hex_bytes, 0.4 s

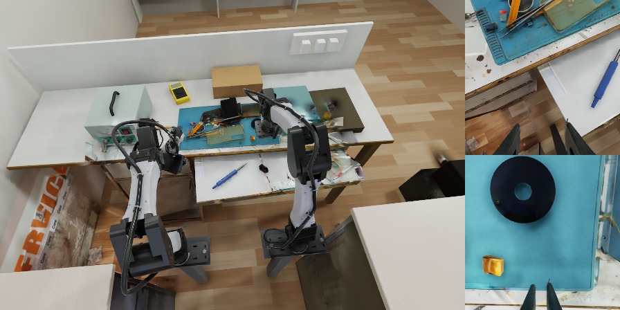R 121 817 631, -1 96 28, 99 -2 11, 9. L -215 747 468, 22 82 53, 93 -1 -37, 41. Camera 910, -2 84 55, 100 2 0

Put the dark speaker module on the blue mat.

59C76675D92883646EB338008008008008008008B0
